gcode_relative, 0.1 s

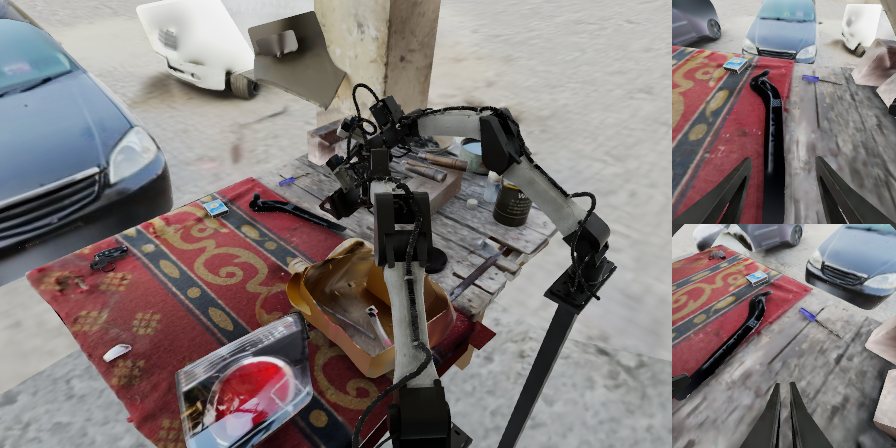R 652 -176 101, 57 58 -59, 70 -71 -3, 9. L 568 -41 84, 86 9 -50, 14 -99 6, 65. Camera -166 640 758, 58 -55 -60, -69 -73 0

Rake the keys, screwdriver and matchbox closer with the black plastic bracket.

T1 G91 G1 X0.2 Y-0.5 Z-0.2 A-0.1 B0.0 C0.2 S8.2
T2 G91 G1 X0.0 Y-0.8 Z-1.4 A0.0 B0.1 C-0.4 S64.5
